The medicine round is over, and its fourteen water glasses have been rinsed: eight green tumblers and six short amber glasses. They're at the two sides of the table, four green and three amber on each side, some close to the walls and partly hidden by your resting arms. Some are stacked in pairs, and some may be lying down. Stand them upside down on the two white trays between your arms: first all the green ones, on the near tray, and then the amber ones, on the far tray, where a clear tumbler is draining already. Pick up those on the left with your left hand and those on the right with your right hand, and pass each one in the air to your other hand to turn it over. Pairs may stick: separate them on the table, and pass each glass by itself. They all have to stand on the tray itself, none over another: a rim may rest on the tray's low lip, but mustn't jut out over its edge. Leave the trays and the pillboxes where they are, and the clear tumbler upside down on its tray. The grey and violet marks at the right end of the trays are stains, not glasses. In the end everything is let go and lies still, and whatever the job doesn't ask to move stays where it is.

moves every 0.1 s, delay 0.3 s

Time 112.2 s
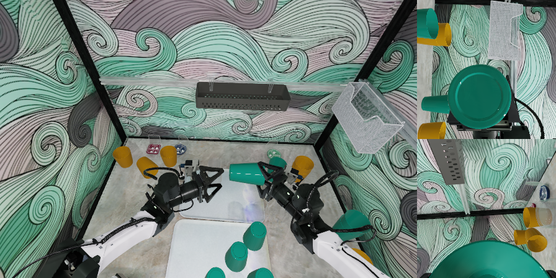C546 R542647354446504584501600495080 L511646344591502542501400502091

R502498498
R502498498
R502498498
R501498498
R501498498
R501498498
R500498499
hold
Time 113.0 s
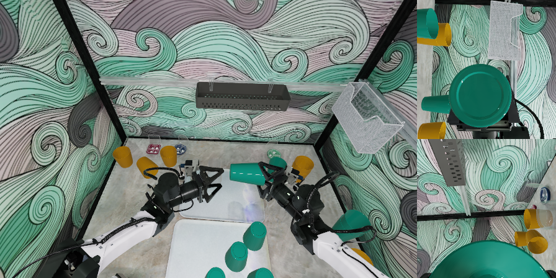C546 R543646354447503585500600496080 L511646344591502542501400502091

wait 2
R495498493
R490497488
R481498484
R477501484
R476506487497502499490
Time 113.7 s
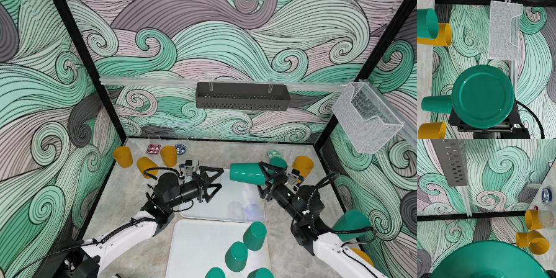C546 R542646353447502585500600497080 L511646344591502542501400502091

R479509490496503499490
R485508494496504499490
R490507496497504499490
R496507500497504498490 L500500500500500500460
R500507503497504498490 L500500500500499500460
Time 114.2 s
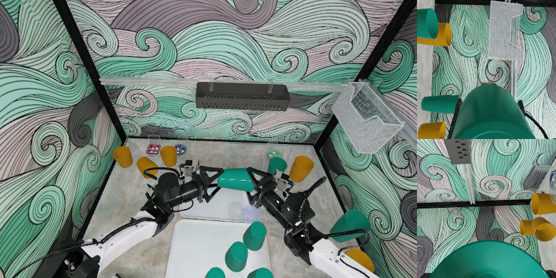C546 R530644346444500583499600499080 L511646344591502542501400502091

R502506504497503498490 L500501500500500500460
R502504504498503499490 L500503500499500500460
R501504504498503499490 L500503499499500500460
R502504504498503499490 L500503500499500500460
R502504504498503499514 L500503500
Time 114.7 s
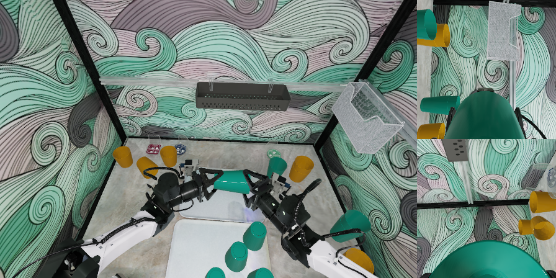C546 R528645345445502584500600498080 L511645344590501543501400501063

R503504504498502499514 L500503499
R503504504498502499513 L500503499
R502504503 L500502499
R513504499 L490503497499500502490
R523504495 L479505495499500504490
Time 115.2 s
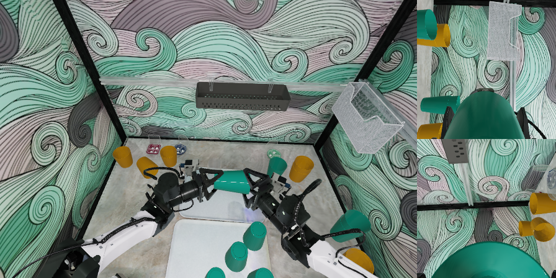C546 R528645345446502584500600498091 L511645344590501543501400501063

R535508495497499493500 L481509490499500511490
R542512499495497487500 L484515487500499518490
R529515501494496486500 L493518487499500517490
R513524505490491480500 L497519488499500520490
R504525511489488476500 L500517487500500523490
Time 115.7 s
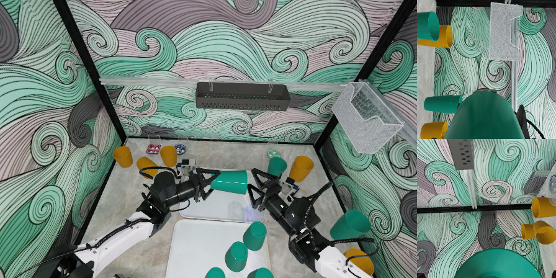C546 R537642344448500586499600500092 L508645343590505543505400501063

R505521516489487473500 L502514484501500527490
R511524519488488471500 L501514482502500529490
R510528516487487470500 L498519483502499531490
R511530514487487470500 L495524483501499532490
R512531513487487470500 L493525484500498533490
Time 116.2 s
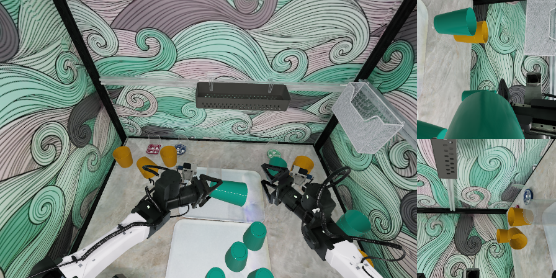C546 R546643349447516583520598494092 L508651339586528542530405501063

R514530512486487470500 L493525485500498533490
R515529512486487470500 L493527486500498533490
R517529510486488471500 L492530486500497534490
R518530509486488471460 L490531486499497534490
R520530509486489471460 L489527487500497534490
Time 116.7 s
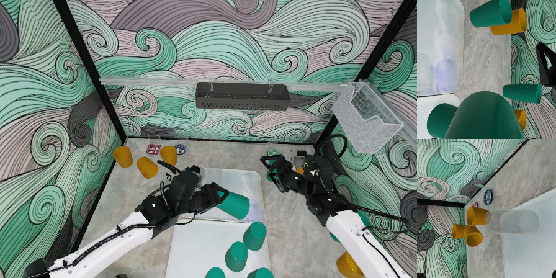C546 R551647359448542574552585488092 L511655332573554542560420497063

R522529510486490470462 L488525488500497534490
R524529509486491470483 L487524488501497534490
R525529508485491470491 L486524487501497534490
R526529508485491470500 L484524487501496535490
R526529508484491470500 L483526487501496535490
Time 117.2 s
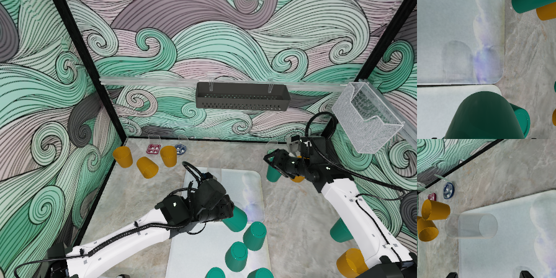C546 R557651368459566563580560489037 L514664325547577542587450495063

R527529507484491470500 L481527488501496535490
R526531505484492471500 L478535492501495530490
R523532501484492473500 L476538496501495525490
R521531498485493477500 L477535499501495520490
R517532497485494480500 L479530500501496515490
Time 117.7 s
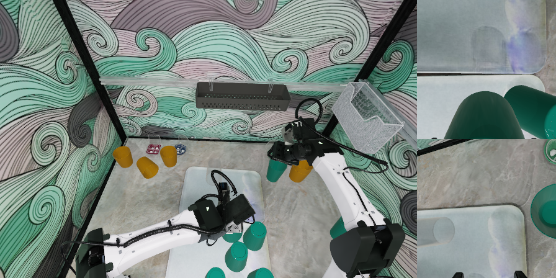C546 R564654377476580555594533492037 L516672320521587544598481492063

R513532496487494482500 L480527499501497511490
R510530497488495484500 L482523499501497509490
R508528496488495487500 L485519500502498507490
R507524497490496490500 L488512501502498506490
R506523495490497492500 L488509500502498506490
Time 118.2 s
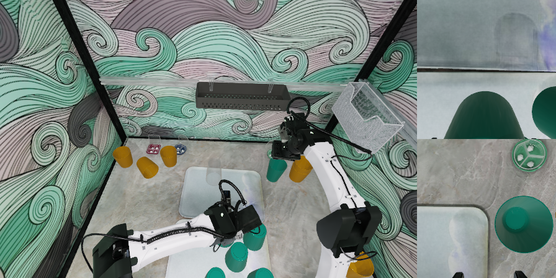C546 R570660381494588547599509496037 L514683319507589544600495494063

R505523493491497493500 L487507500501498506490
R503523494491497493500 L486507500501498507490
R503523495491497493500 L486508499501498507490
R502524495491498494500 L485508499500498507490
R502521495491498496500 L485508499500498507490
